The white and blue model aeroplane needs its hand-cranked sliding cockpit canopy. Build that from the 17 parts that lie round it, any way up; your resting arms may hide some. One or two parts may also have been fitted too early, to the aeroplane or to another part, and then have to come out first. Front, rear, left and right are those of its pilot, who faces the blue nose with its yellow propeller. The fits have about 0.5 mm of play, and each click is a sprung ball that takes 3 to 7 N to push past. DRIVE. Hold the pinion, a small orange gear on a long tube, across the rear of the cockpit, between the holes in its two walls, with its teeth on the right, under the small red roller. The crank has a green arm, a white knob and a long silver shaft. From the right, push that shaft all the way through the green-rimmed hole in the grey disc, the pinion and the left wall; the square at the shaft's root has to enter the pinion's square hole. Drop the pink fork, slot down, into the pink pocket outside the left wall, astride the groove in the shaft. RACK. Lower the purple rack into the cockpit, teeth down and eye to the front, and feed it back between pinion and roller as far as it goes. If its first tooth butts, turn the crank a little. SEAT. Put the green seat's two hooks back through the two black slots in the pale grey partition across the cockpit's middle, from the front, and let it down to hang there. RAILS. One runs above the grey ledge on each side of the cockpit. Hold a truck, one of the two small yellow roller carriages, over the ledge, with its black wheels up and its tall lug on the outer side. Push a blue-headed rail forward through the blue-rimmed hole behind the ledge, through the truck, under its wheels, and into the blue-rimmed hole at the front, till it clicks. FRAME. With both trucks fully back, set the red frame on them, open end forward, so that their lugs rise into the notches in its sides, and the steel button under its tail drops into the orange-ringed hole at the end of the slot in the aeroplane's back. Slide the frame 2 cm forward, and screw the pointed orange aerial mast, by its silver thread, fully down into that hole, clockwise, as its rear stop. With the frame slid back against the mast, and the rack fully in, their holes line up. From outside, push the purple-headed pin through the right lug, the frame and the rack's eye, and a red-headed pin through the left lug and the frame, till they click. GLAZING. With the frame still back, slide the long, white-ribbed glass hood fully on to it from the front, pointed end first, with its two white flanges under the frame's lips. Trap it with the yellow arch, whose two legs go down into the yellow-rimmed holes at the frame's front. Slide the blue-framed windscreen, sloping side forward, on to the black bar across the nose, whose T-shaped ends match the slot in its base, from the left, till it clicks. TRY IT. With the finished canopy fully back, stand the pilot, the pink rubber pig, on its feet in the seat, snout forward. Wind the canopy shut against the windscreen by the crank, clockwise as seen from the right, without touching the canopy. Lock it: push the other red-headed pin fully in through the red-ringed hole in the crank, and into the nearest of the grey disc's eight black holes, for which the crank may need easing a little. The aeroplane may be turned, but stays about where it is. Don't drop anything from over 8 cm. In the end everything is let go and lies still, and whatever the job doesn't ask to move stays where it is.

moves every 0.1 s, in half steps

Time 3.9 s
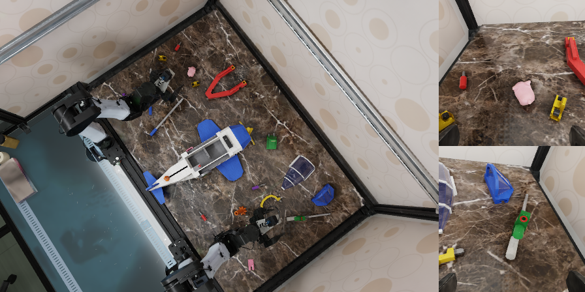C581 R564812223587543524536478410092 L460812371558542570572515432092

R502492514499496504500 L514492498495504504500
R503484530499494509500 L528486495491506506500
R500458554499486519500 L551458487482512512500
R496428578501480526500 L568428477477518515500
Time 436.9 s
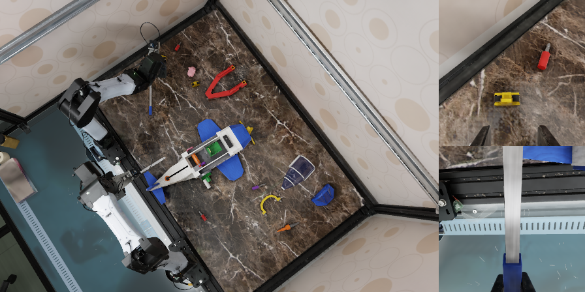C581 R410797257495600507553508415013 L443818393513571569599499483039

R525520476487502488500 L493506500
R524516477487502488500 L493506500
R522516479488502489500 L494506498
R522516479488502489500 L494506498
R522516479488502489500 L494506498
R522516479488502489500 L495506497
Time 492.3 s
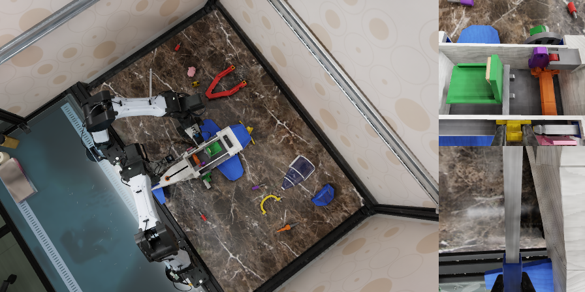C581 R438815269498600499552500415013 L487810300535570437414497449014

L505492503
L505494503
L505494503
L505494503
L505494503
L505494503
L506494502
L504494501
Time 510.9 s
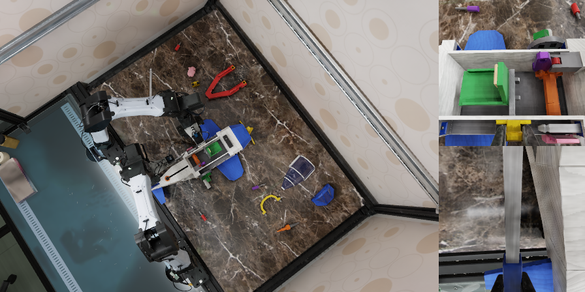C581 R438815269498600499552500415013 L488807300539570439414503449014

L478516486496500509490
L479516488495500511490
L474518484495500511490
L468518482495500511490
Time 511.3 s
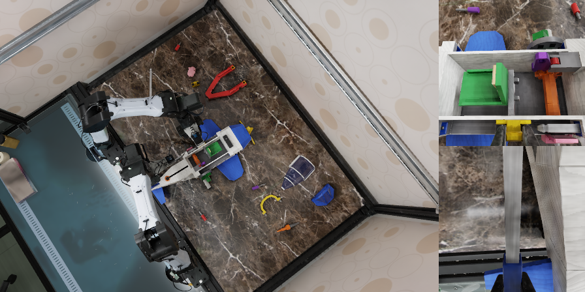C581 R438815269498600499552500415013 L488807300539569440414505449014

L465518480495500511490
L462518478495500514490
L464518479495500514490
L462520478494498515490
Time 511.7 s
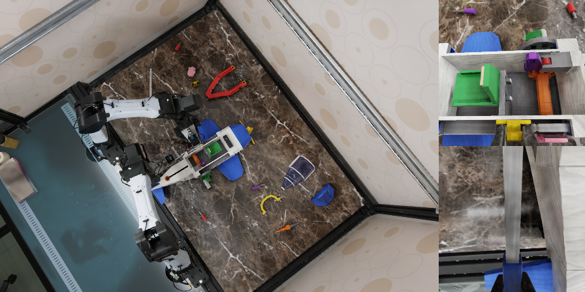C581 R438815269498600499552500415013 L485806299540569440414506450014

L464522479492498514490
L462522478491498516490
L460524476493500517490
L456526476492500519490
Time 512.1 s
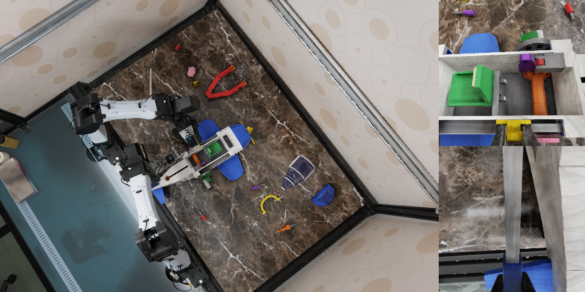C581 R438815269498600499552500415013 L484806298541569441414508450014

L456526476492500519490
L456526476492498519490
L456526476492498519490
L457526477492498519490
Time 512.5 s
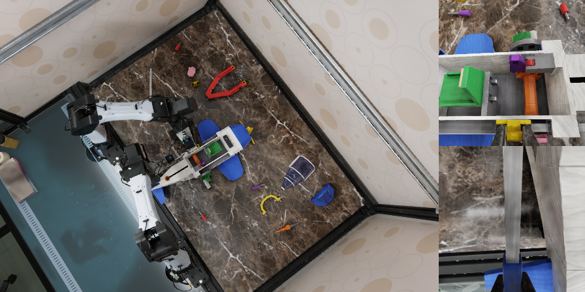C581 R438815269498600499552500415013 L481806296541569441414508450014

L462526478492498519490
L464526479492500519490
L472524485491500516490
L479524488491500516490
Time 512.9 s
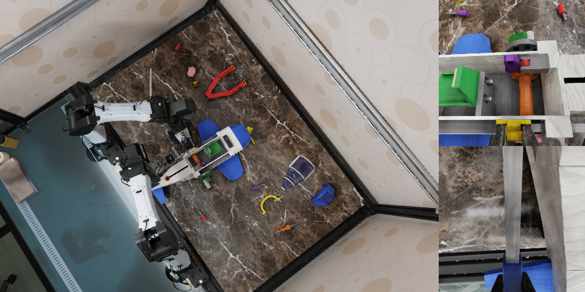C581 R438815269498600499552500415013 L480806296541569441414507449014

L483522490492500514490
L483522490492500514490
L481522489492500514490
L481522489492500514490
L481522489491500516490
L481522489492500514490
L481522489492500514490
L481522489492500514490
L481522489492500514490
L481522489491500516490
L483522490492500514490
L483520490492500514490
L483520490492500514490
L483520490492500514490
L483520490492500514490
L483520490492500514490
L483520490493500513490
L500500500500500500490
hold
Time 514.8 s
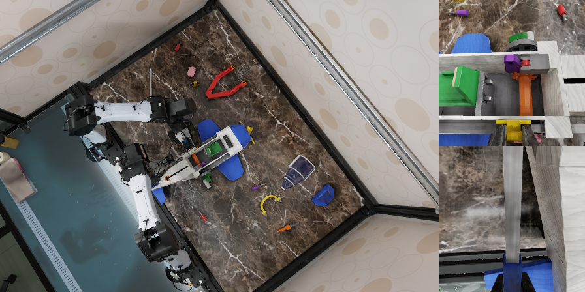C581 R438815269498600499552500415013 L480806296541569440414507449014

hold
hold
L498500503
L498500506
L498500506
L498500506
L498500506
L498500506
L498500506
L498500506
L499500504
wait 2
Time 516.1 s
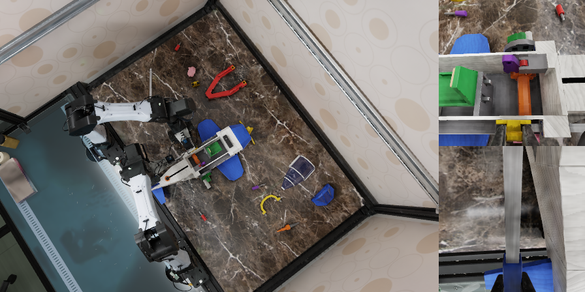C581 R438815269498600499552500415013 L480806295540569440414507450014

L502500504500500500514
L502500504500500500512
L502500501500500500510
L507496505
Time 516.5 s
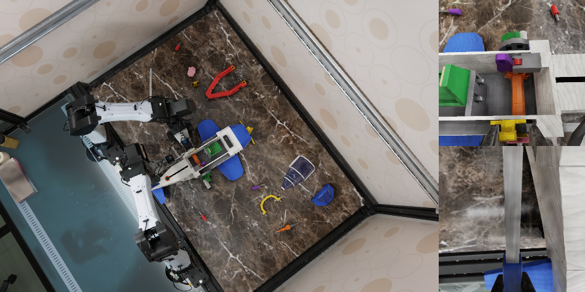C581 R438815269498600499552500415013 L478807295538569438413503450025

L510494507
L510494507
L509494509505498496500
L510494510505496496500
L511494508505496496500
L511494508503498495500
L511494508503496495500
L511494508503496495500
L511494508505496496500
L511494508505496496500
L513494509505496496500
L512494511505496496500
L512494511505496496500
L512494511505496496500
L513494509505496493500
L513494509505496493500
L513494509505498493500
L513494509505498493500
L513494509505496493500
L513494509505496493500
L513494509505498493500
L513494509505498493500
L513494509505496493500
L513494509505496493500
L513494509505498493500
L513494509505498493500
L513494509505496493500
L516490509505498493500
L520486510505498493500
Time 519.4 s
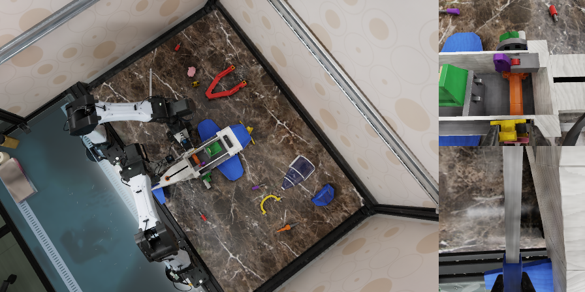C581 R438815269498600499552500415013 L478807294537569438413502450025

L520488510503496495500
L519488511505496496500
L513492509505496496500
L513494509505498496500
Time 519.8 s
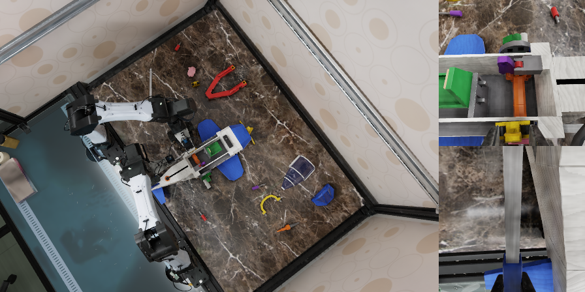C581 R438815269498600499552500415013 L479806295538569438413503450025

L513494509505498496500
L511494508505498496500
L511494508505496496500
L511494508505496496500
L513494509505496496500
L513494509505496496500
L513494509505498496500
L513494509505498496500
L513494509505496496500
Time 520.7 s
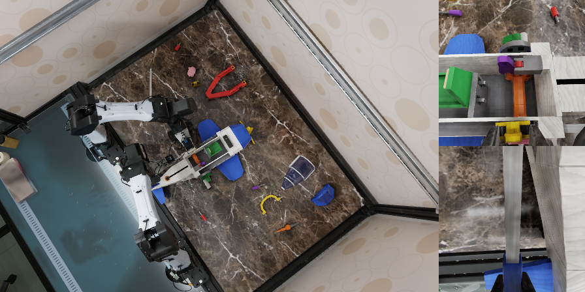C581 R438815269498600499552500415013 L479806295537569438413502450025

L511494508503496495500
L511494508503496495500
L511494508505498493500
L511494508505498493500
L511494508505498493500
L511494508505496496500
L511494508505496496500
L511494508503496495500
L510494510505496493500
L511494508505498493500
L511494508506498495500
L511494508505498493500
L511494508503496495475
L511494508503496495475
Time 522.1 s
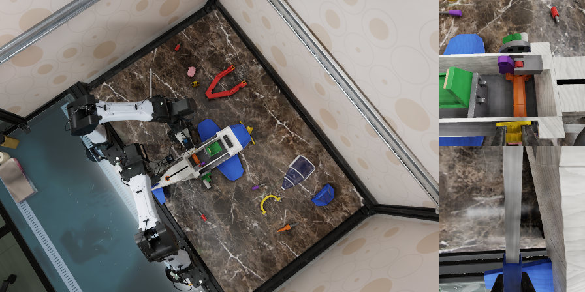C581 R438815269498600499552500415013 L479806295537569438413502450014

L511494508505498496488
L511494508506498495487
L511494508505498493487
L511494508503496495490
L511494508505496496490
L511494508505496496490
L511494508505498493490
L510494510505498493490
L511494508505496493490
L511494508505496496490
L511494508503498495490
L511494508505498493490
L511494508505498493490
L511494508505496496490
L511494508503496495490
L511494508503496495490
L511494508506498495490
L511494508506498495490
L511494508503498495490
L510494510503496495490
L511494508505496496490
L511494508505496496490
L511494508505496496490
L510494510505496493490
L510494510505498493490
L511494508505498493490
L511494508505498496490
L511494508505498496490
L513492512501500498490
L518490516499502502490
L518492516498502503490
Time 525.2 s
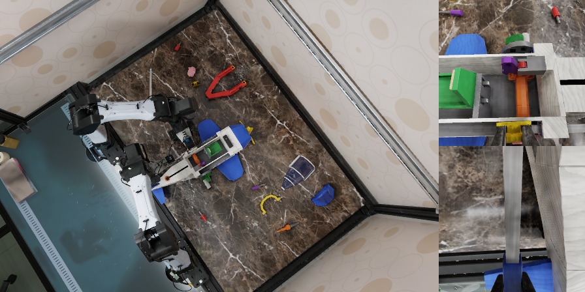C581 R438815269498600499552500415013 L481805296536569438413501451014

L518492516
L512494514496502502490
L512494511
L515494513
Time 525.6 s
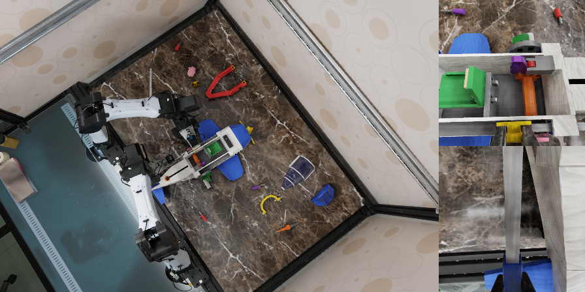C581 R438815269498600499552500415013 L483805297535569436413499451014

L515494513
L516492512
L517494514
L518494516
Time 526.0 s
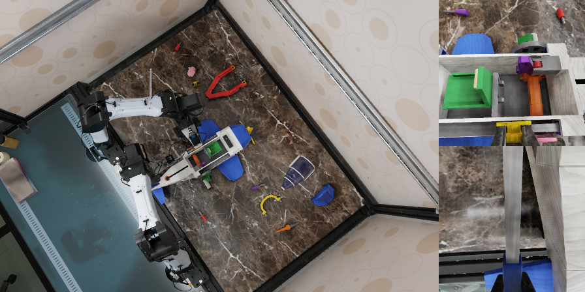C581 R438815269498600499552500415013 L485805298534569436413499452014

L517496514
L518496516
L517496514
L518494513
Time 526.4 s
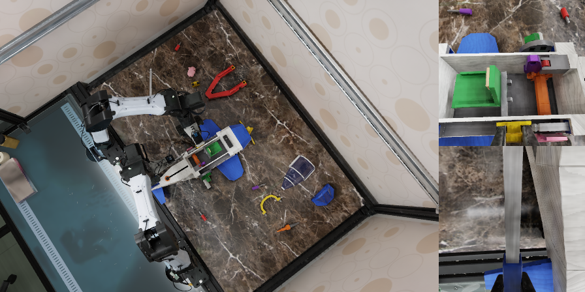C581 R438815269498600499552500415013 L487806300534569436413499452014

L520494514
L518494516
L517496514
L515500513
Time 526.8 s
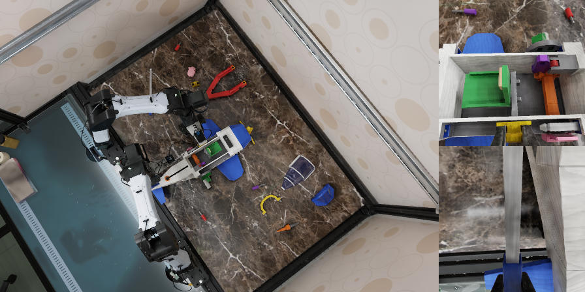C581 R438815269498600499552500415013 L489806301535569436413499452014

L515504513
L515504510
L513506512
L513506512
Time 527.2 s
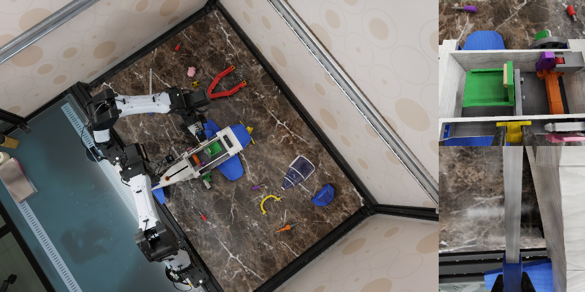C581 R438815269498600499552500415013 L490808302534569436413498452014

L516504512
L511506508
L507506505502500494490
L500502500500500493490
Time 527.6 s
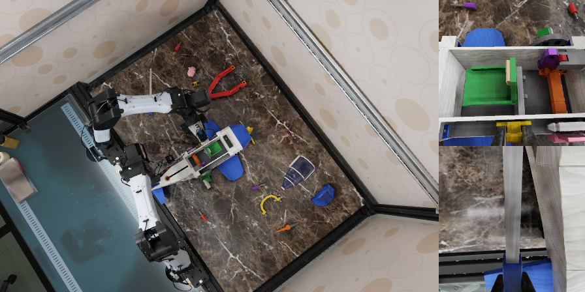C581 R438815269498600499552500415013 L490809302533569436413497452014

L495504497
L492502494
L492494494
L487492493
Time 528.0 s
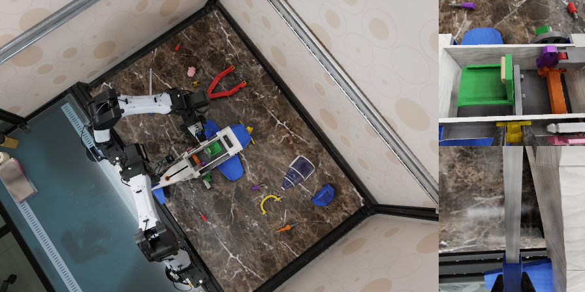C581 R438815269498600499552500415013 L490810301534568435412498452014

L486492492
L489492495
L494492498
L496492499
